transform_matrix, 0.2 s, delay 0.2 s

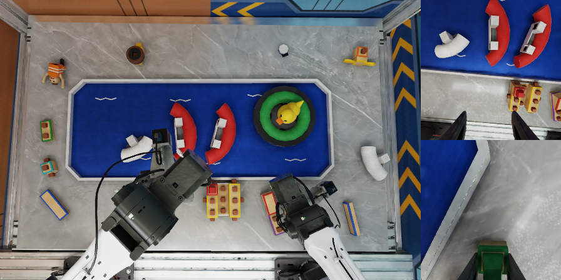R 210 -257 24, 13 -23 -96, -86 -51 0, 30. L 278 74 227, 22 2 -98, 11 -99 0, 53. Camera 301 -10 860, 10 -1 -100, 1 -100 1
right matrix: 0.490 -0.862 0.132 0.210 -0.831 -0.507 -0.228 -0.257 0.263 0.002 -0.965 0.024; gripper: 0.030
left matrix: 0.970 0.111 0.216 0.278 0.109 -0.994 0.022 0.074 0.217 0.003 -0.976 0.227; gripper: 0.053

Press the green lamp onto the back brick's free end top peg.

right matrix: 0.580 -0.794 0.183 0.219 -0.766 -0.608 -0.210 -0.233 0.278 -0.018 -0.960 0.087; gripper: 0.000
left matrix: 0.970 0.111 0.216 0.278 0.109 -0.994 0.022 0.074 0.217 0.002 -0.976 0.227; gripper: 0.054
